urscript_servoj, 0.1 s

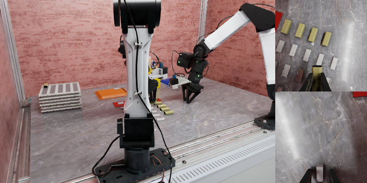R joints 24 108 66 -39 -13 -50, 316 -122 16, 6 24 -97, 97 -24 0, 31. L joints -23 89 53 -37 24 54, 259 110 77, 8 -49 -87, -99 -14 -1, 15. Camera -370 485 360, 85 -42 -32, -44 -90 0
servoj([0.4260, 1.8913, 1.1590, -0.6786, -0.2211, -0.8793]) # right
rq_move(170) # right
servoj([-0.4032, 1.5449, 0.9291, -0.6428, 0.4259, 0.9478]) # left
rq_move(214) # left

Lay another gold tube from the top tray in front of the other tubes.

servoj([-0.5385, 1.5764, 0.8984, -0.5767, 0.4257, 0.9150]) # left
rq_move(230) # left
